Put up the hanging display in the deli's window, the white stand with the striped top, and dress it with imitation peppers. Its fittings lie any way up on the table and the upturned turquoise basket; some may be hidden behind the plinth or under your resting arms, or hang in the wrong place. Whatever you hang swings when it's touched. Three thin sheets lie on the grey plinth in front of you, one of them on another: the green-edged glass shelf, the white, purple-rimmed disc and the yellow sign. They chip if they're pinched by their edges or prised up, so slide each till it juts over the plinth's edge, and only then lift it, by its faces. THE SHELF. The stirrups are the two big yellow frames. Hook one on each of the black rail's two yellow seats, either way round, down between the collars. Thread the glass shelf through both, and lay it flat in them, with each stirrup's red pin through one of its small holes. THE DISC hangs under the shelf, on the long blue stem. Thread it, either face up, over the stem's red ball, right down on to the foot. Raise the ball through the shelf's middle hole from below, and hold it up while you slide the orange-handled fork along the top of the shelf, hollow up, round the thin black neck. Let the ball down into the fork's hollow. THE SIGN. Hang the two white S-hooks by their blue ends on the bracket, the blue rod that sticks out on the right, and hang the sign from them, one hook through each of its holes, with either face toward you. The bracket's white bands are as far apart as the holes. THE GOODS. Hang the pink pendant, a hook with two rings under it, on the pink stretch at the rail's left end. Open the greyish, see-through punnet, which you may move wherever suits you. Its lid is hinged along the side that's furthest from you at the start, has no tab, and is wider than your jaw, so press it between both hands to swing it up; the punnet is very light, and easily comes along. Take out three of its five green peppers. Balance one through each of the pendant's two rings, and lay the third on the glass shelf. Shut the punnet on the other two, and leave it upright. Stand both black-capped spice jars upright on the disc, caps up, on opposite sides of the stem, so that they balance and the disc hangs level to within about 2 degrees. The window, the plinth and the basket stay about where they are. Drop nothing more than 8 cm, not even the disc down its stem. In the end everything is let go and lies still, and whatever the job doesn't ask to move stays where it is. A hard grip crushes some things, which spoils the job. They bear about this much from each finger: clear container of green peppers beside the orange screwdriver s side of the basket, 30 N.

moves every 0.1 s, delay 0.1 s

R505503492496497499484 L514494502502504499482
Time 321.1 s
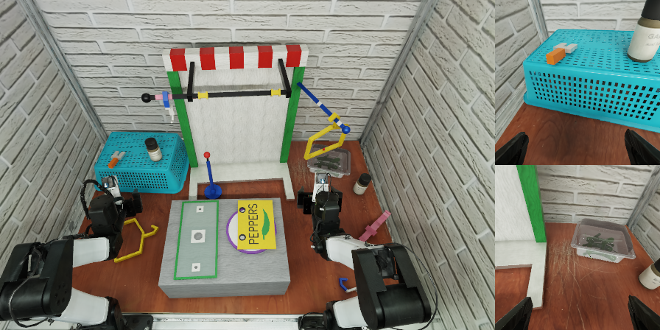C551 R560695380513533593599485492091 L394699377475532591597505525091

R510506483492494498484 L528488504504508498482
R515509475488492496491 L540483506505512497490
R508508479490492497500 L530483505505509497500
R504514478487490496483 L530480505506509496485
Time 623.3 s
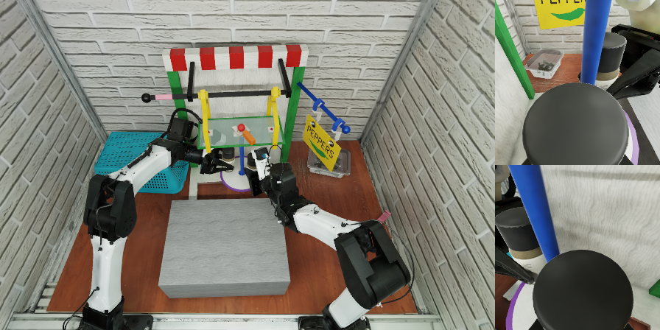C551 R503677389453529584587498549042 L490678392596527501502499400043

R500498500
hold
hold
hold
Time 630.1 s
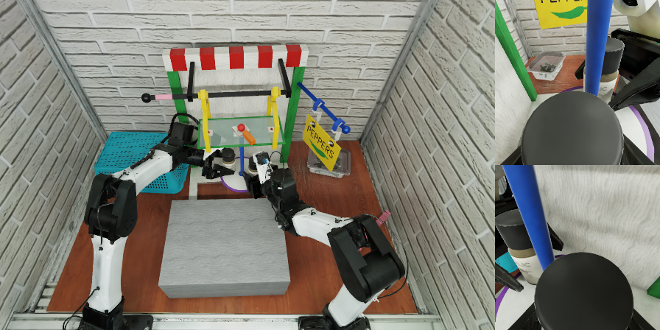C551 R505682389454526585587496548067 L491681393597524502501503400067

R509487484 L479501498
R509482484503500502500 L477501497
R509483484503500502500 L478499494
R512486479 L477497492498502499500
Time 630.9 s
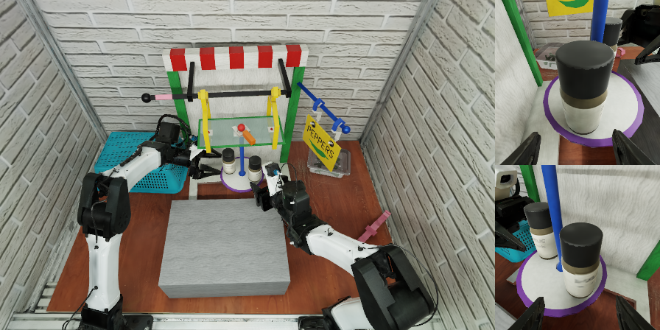C551 R512677375454525586588496548067 L478683395596527505504503400067

R510493482 L485493491499503497500
R507497487 L491493491499503497500
R504498493 L491494492498502497500
R502499497 L490493493498502497500
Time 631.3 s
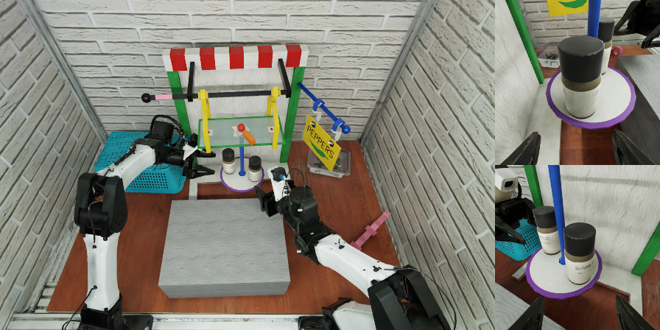C551 R514675371455524586588496548067 L474683395596527504503503400067

R502499498 L488493494498502497500
R502497498 L487492495499502497500
R501497498 L488493495499502497500
R501496498 L489496494498502497500
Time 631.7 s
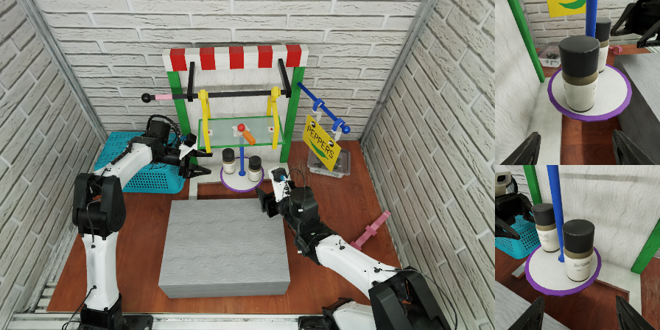C551 R515676371455525586588496547067 L471682395596527504503504400067

R500496499 L492498494497502497500
R500498499 L495498494496502497500
L497498495496502497500
L498499495496501497500
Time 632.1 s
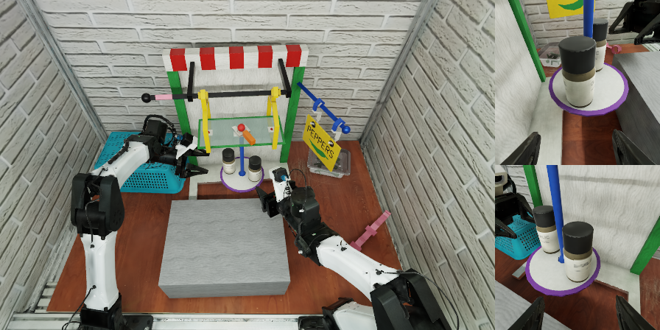C551 R515675370455525586588496547067 L469681394596527504503505400067

L498500495496501497500
L498500496496501497500
L498500496497501498500
L498501497497501498500
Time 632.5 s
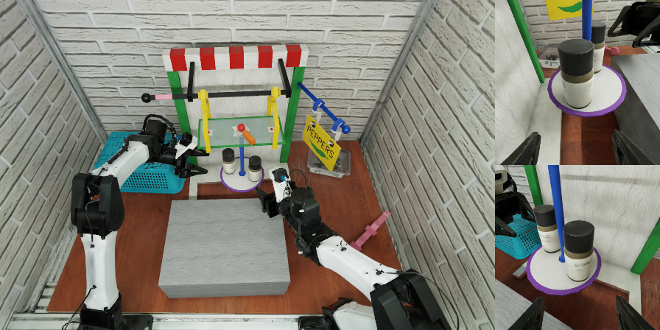C551 R515675370455525586588496548067 L469680393597525503502503400067

L499501498
hold
hold
hold
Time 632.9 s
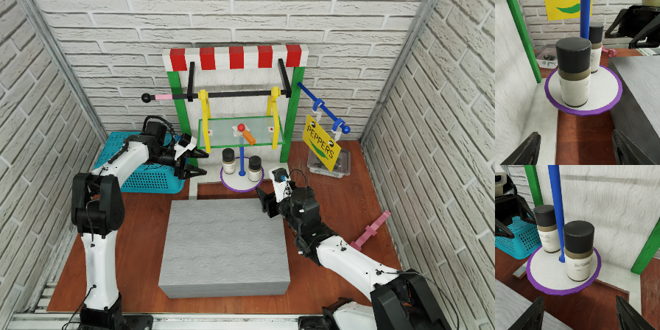C551 R515675370455525586588496548067 L469681393597524502501501400067

hold
R514503500495505501486
R529507500491509502486
R532509499489510502492
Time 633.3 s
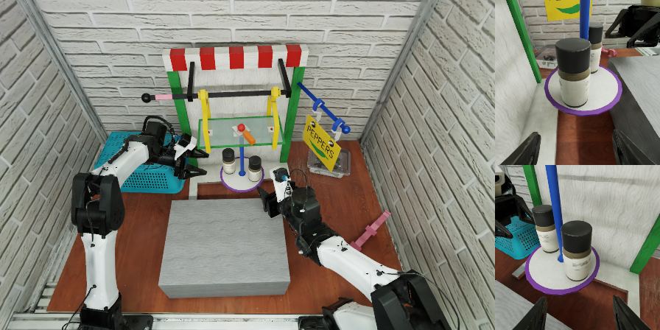C551 R517675371456525586589496546058 L469681393597524502501501400067

R535515498486512503489
R535522496483513503490
R531521496484512503494
R534519495484513504500
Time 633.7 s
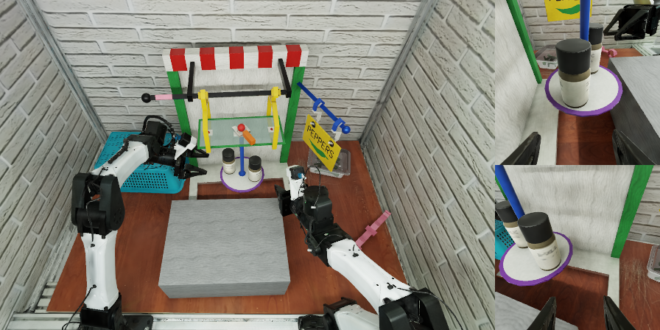C551 R529677371467533589594502534044 L469681393597524502501501400067

R537518495483514504500
R532514496485512504500
R533512496485513504500
R534511495485513505500
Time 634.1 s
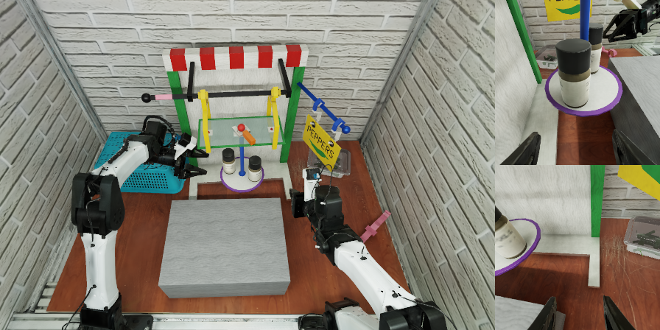C551 R541682369479544587598508520044 L469681393597524502501501400067

R529508496487512504500
R531508494486513505500
R532510493485513505500
R528508495487512504500
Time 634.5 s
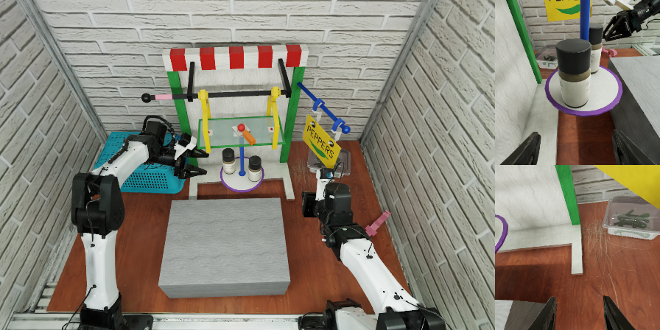C551 R554686368490556583599513503044 L469681393597524502501501400067

R531510494486513504500
R532514493484514505500
R528513494486512504500
R530514492485513504500
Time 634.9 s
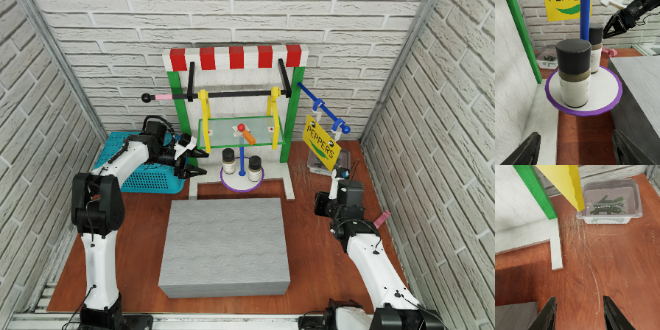C551 R563688367499563578598515489044 L469681393597524502501501400067

R532514491483514505500
R527511493486512504500
R530512492485513504500
R531514489483514504500
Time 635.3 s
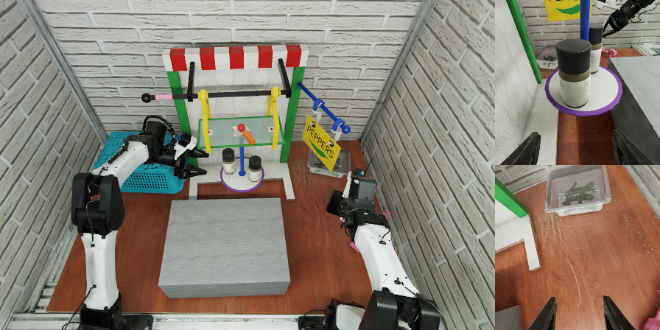C551 R574691365507572569595516474044 L469681393597524502501501400067

R525512491486512504500
R529513490485514504500
R531515487483515504500
R527511490486513503500
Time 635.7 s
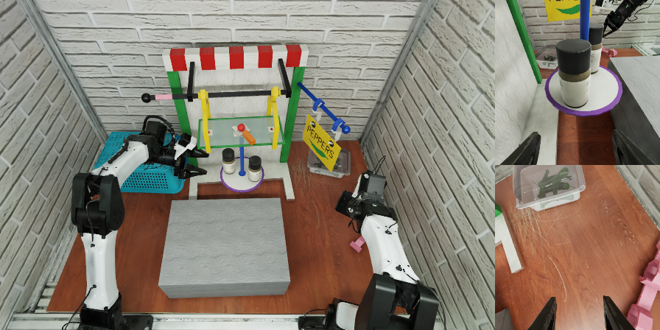C551 R583694363511580559591516461044 L469681393597524502501501400067

R530513488485514503500
R532515486483515503500
R527513489485513503500
R530516487484514503500
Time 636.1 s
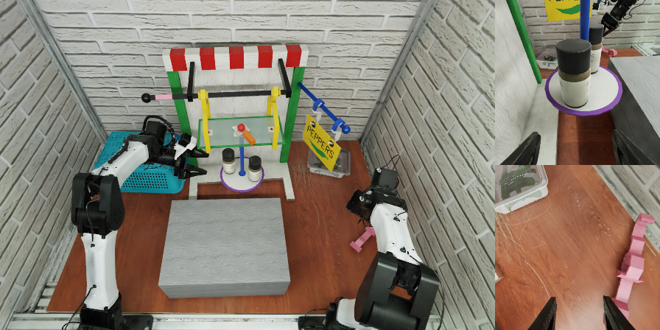C551 R595698361517588545583512445044 L469681393597524502501501400067

R527517485484514503500
R528516487485513503500
R525517488486512502500
R519516489488510502500
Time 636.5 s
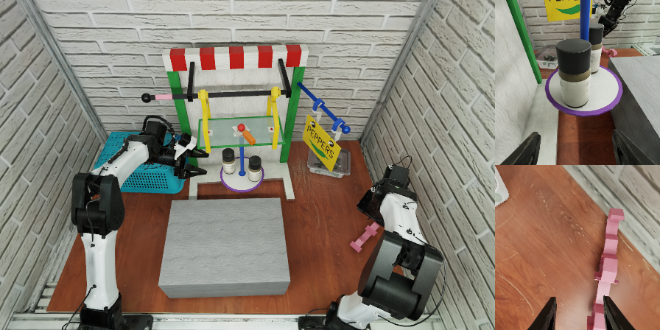C551 R603702359520593532575507435044 L469681393597524502501501400067

R515515490489508502500
R513513491490507501500
R511511492491506501500
R509510493492506501500
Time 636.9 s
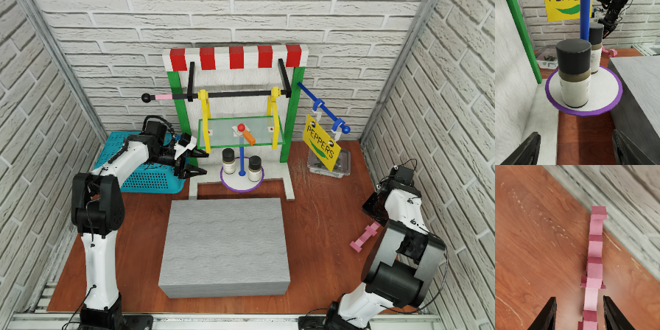C551 R607705357520595526572504430044 L469681393597524502501501400067

R509509494493506501500
R509509494493505501500
R509509494493505501500
R507509494493505501500
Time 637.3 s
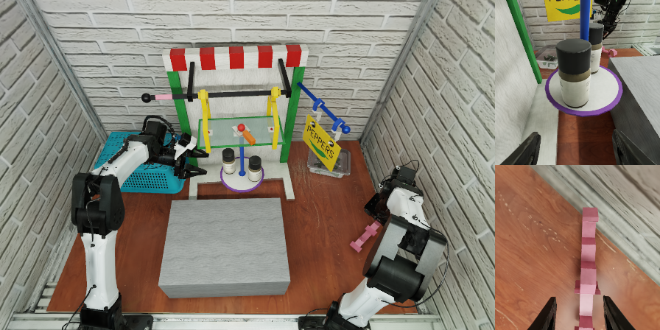C551 R610707357521595523569502428044 L469681393597524502501501400067

R504507494494504501500
R502505494494503501500
R502504494495502501500
R502504494495502501500
